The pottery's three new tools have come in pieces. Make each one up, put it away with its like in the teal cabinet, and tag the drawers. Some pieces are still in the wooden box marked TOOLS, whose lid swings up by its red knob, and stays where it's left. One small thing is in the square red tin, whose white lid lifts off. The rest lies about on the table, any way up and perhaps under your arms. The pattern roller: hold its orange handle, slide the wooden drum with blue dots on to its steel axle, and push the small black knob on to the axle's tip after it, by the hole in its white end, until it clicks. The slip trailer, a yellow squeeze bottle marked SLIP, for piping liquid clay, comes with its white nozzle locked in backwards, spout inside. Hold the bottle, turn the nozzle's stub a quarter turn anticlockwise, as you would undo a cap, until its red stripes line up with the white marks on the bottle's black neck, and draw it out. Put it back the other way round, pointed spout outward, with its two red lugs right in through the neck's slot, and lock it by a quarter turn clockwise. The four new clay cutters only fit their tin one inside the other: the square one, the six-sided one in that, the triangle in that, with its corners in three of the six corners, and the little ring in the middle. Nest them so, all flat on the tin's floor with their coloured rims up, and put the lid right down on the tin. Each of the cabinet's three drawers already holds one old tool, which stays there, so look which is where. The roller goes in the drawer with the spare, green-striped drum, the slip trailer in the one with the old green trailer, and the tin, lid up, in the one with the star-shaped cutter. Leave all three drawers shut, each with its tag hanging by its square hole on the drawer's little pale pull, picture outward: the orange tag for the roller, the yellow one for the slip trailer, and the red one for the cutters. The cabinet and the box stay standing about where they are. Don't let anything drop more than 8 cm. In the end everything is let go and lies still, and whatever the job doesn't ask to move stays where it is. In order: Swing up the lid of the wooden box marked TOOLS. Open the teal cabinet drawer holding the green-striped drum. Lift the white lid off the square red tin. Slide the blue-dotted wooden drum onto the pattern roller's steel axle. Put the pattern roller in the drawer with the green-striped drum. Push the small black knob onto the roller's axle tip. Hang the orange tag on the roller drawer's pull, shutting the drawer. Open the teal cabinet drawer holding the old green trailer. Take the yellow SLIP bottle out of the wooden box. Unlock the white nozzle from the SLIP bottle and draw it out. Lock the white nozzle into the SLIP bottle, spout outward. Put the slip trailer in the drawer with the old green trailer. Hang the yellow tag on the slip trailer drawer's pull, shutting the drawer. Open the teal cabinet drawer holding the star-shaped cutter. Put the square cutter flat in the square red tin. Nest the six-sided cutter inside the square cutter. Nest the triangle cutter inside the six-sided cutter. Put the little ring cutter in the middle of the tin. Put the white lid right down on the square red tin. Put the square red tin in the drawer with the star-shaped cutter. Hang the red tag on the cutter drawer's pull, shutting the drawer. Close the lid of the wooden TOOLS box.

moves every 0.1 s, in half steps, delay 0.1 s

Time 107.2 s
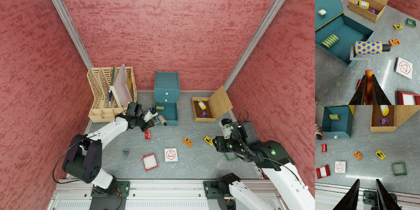C551 R582651310490587549600509504034 L498673350568570523544487411016

R576474496502506482500 L531502554531528514490
R558478498501504485500 L526502546527524512490
R530484500501498492500 L527506544527528514490
R504488501499490496500 L528508546528530517490
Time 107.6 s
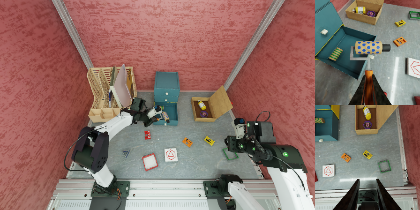C551 R595648310502586550600500495034 L503672357567570524534500406016

R495490502501492498500 L536508558532534518490
R497490503 L537512556532534518490
R496490505 L523514536523526513490
R499490504 L519512530519522511490
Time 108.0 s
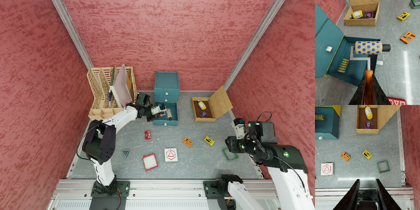C551 R595648309502587550600498500034 L509672367567570524517518403016

R499490504 L518510528517518511490
R499496504 L520508533516516510490
L519510528514514509490
L512514515508508507490
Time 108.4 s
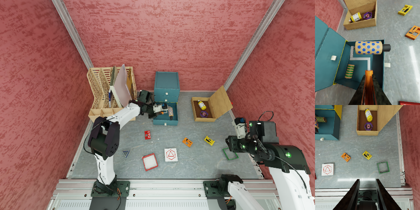C551 R595646310502586551600498500034 L511672372567571525506527404016

L509514512506506507490
L509514512504506506490
L513512517505506504490
L512512519505506504490
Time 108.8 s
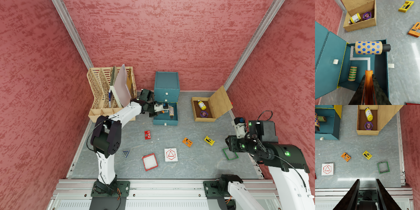C551 R595646310502586551600498500034 L513672374566571525502531405016

L513512517505506504490
L512512513505506504490
L510512508503504503490
L506514502
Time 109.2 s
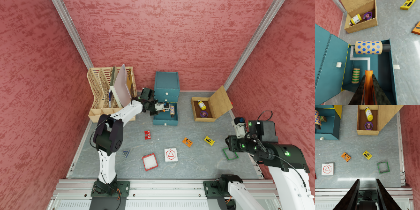C551 R595646310502586551600498500034 L514672376566570525499535406016

L504514501
L503512503
L503510503
L501506503
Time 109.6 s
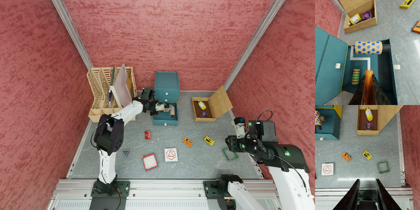C551 R595646310502586551600498500034 L515673376566571525498535406016

hold
hold
hold
L501518492488500509490
L502538484477500515490
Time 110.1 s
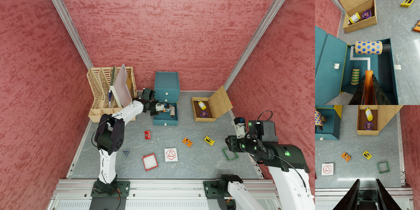C551 R595646310502586551600498500034 L515674377565572524497534406016

L502550484472500519490
L498560482467500520490
L495556485470498519490
L493550489470498517490
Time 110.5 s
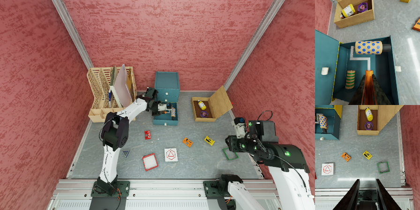C551 R595646310502586551600498500034 L517679377560578516495524403016

L495546492473498516490
L498542493473500516490
L497544490473500516490
L495542485473500516490
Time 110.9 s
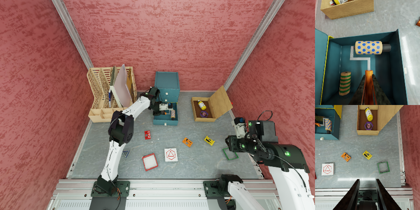C551 R595646310502586551600498500034 L518685379555583509494515401016

L492538480476500514490
L492532480479500511490
L494526483481500510490
L496524488484498509490
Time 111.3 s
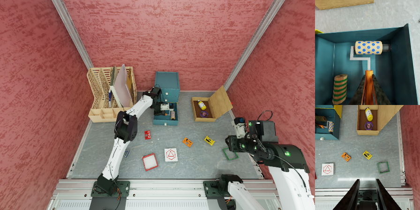C551 R595646310502586551600498500034 L518689380551586502493507400016

L497524490485498507490
L496524488485498507490
L493520485487498506490
L491516484487498506490
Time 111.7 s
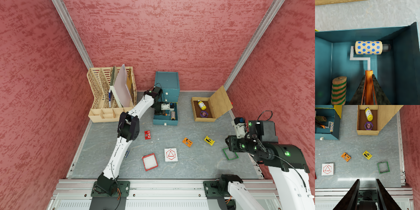C551 R595646310502586551600498500034 L519691381549587500493504400016

L491514484490498505490
L492514486490498503490
L492514486492498504490
L492514486490498503490
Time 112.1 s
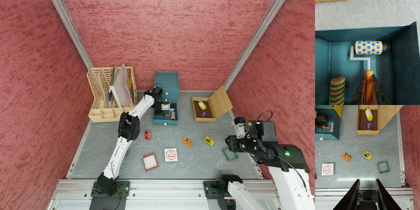C551 R595646310502586551600498500034 L519691381548588499493503400016

L492512486492498504490
L495510490493498502490
L496508492
L497504497
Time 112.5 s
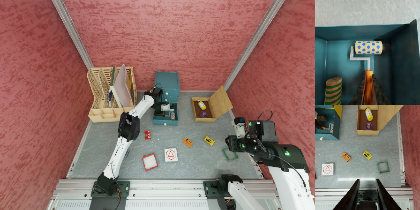C551 R595646310502586551600498500034 L518692380547588497494500400016

L497504497
L497504497
L497504497
L497504497
L497504497
L499504497
L499504497
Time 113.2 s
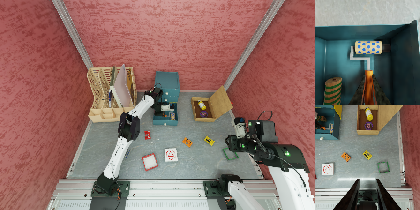C551 R595646310502586551600498500034 L518693379548588496494499400016

L498502499499502502514
L498502499499502502510
L497502501501500503509
L504496508
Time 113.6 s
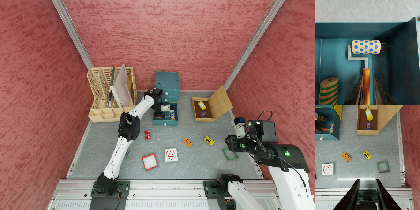C551 R595646310502586551600498500034 L518694378547588494494496400026

L503492510507500498500
L502492511505500498500
L503492510
L504492508
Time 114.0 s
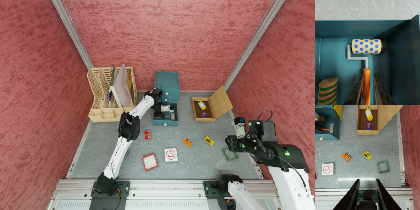C551 R595646310502586551600498500034 L518694378546588494494497400026

L504492506
L504492506
L502494505
L501496503
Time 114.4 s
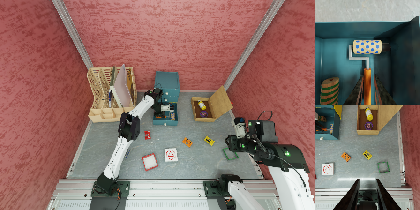C551 R595646310502586551600498500034 L518693379547588495494498400026

hold
hold
hold
hold
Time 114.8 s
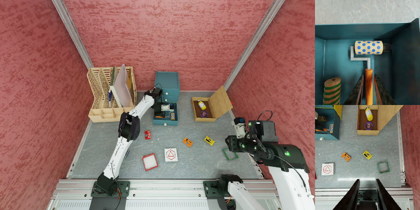C551 R595646310502586551600498500034 L518693379547588496494499400026

R500500500499468480500 L505480508514500492500
R500500500499434461500 L511462521528502482500
R500498500499406444500 L509438516535502479500
R500500500500392436500 L513406522544502473500
R502500501499386432500 L516388521547502470500
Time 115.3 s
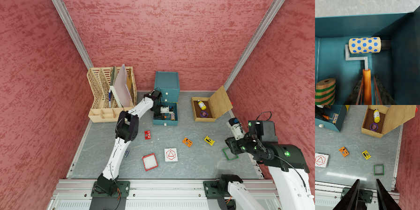C551 R595646310501586551595483527034 L517695377549587500493504400026

R500500500500382430500 L516388521546502468500
R502500501500380430500 L508392514544498467500
R500500500498378429500 L499396504542494466500
R500498500499384432500 L477410487529482474500
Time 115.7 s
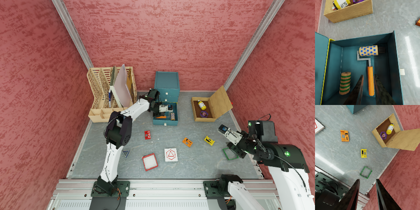C551 R595646311501586551556457571034 L517683376558580515494523403026

R500498500500392436500 L461418479516470480500
R503498499500410447500 L459430483507468486500
R492510510495436460540 L449446477498462493500
R482520519494458470540 L440458472492458497500
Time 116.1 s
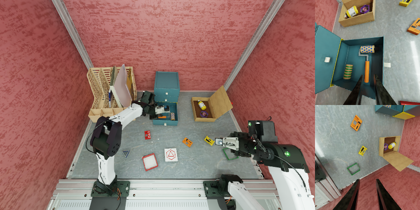C551 R595646312500586551504449586044 L512674370561575526506528404026

R480526525491476478529 L439470469490460498500
R473538528488480481509 L436466466490458498500
R464544534486480480500 L433466461488456498500
R464540529489482483500 L439472463490460498500
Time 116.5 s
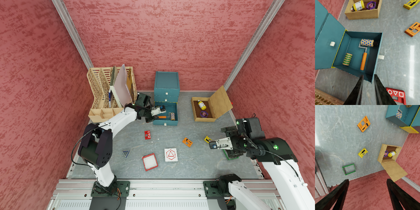C551 R589650315500588547481454587081 L503670363556576532522524405026

R461542530487482483500 L436472460487460500500
R457544531487480483500 L432476458487456500500
R463538525489482483500 L438482460487462500500
R461542524489480483500 L436480455487460500500
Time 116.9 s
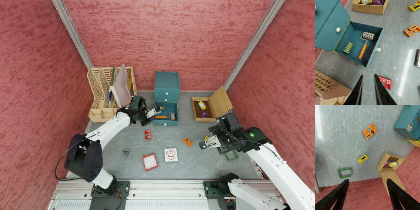C551 R580658320502592538464465587081 L495667356550578537538519409026

R461544526490480479500 L432478454487456500500
R466540522490480481500 L439484458487460500500
R464544523489478479500 L434482454487458500500
R463544525489476477500 L431484451487456500500
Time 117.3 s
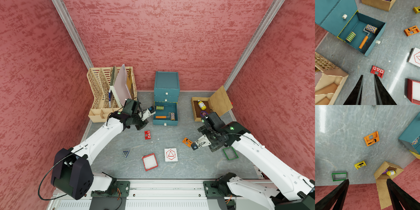C551 R573665324505594533452473584081 L487663349544580541553514416026

R467536520490476479500 L437490456487462502500
R463536525493474478500 L434486453487460500500
R461532530496472477500 L431486449487458500500
R464526527497474480500 L438492454489462500500
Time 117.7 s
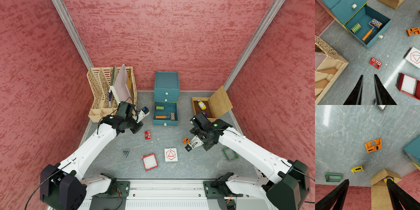C551 R566673326511595528440484578081 L478660343537582544566510426026

R461532530495474479500 L436488449489460500500
R459534530496474477500 L432488447487456500500
R463530525496478482500 L438492454487462500500
R479542518495482483500 L436490449487460500500
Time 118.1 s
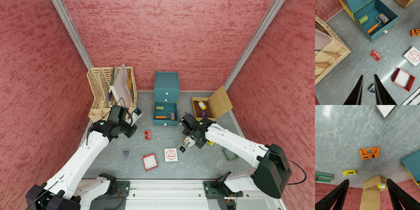C551 R558680330517595527429492570081 L470656335530583547578507438026

R495546513497488486500 L433490444487458500500
R503540510496492488500 L441494451489462500500
R508532501493494489500 L439490446489460500500
R510516497495494492500 L434492442487458500500
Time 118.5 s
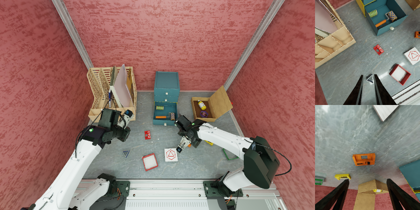C551 R555686333518594528426495567081 L461653329523584548587504452026

R510508495496496492500 L443494452489464500500
R514508492495496492500 L440486448492462499500
R514506490493496491500 L441482446492462499500
R514506490493496491500 L447482457494466500500
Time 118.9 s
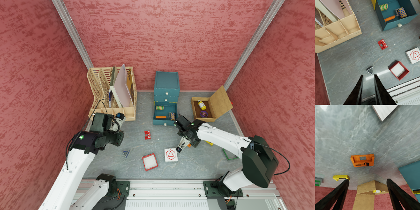C551 R555687334518594529425494566081 L453652321516587547594501467026

R514506490495498492500 L451474461498468499500
R512506491495498492500 L454474468498470499500
R509504493496500494500 L453474470501470498500
R507502494 L464478476501476498500
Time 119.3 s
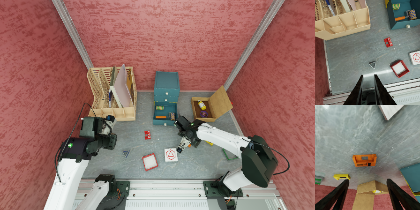C551 R556687333520594527424497565081 L445649315509587548598500482026

R503500497 L472480479503482499500
L478480484503486499500
L481480487504486499500
L485482488504488499500
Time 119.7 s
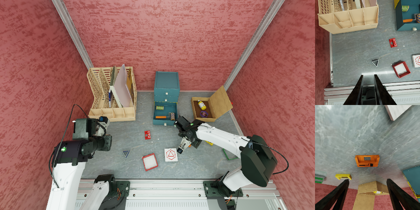C551 R557688332522594526424500565081 L441647313504587548600500492026

L485482488504490499500
L483482489504488499500
L483480489504488499500
L490482492504494499500
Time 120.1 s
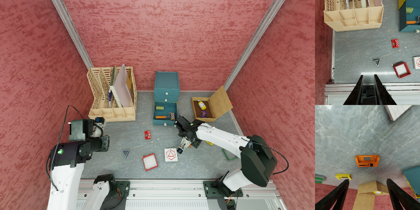C551 R557688332522594526424500565081 L438646311501587549600500498026

L495484496504498499500
L499488497
L501488498
L500488500
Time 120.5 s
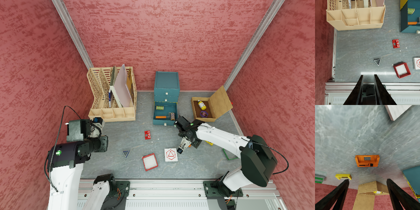C551 R557688332522594526424500565081 L437646310501587548600499500026

L500488500
L500490500
L500494500
hold
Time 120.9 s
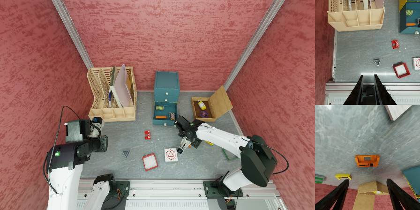C551 R557688332522594526424500565081 L437644310501587550600499500026

hold
hold
R495516507501500503500
R494532511505500504500
R496532511
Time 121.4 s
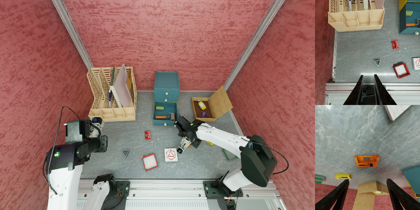C551 R557688333521594527424499565081 L437644310501587550600499500026

R500540506
R500536506502500501500
R501536504
R501530503
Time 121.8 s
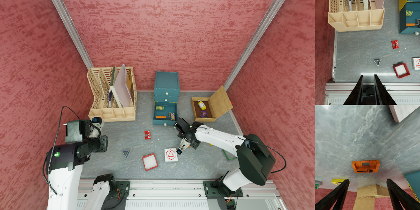C551 R557693333521594527424498565081 L437644310501587550600499500026

R501526503500500500500
R499524502
R502526501
R503526499498500499500
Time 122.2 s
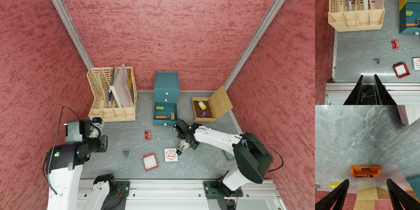C551 R556696333520594527424498565081 L437644310501587550600499500026

R503526499
R502520501
R503516499
R503512499
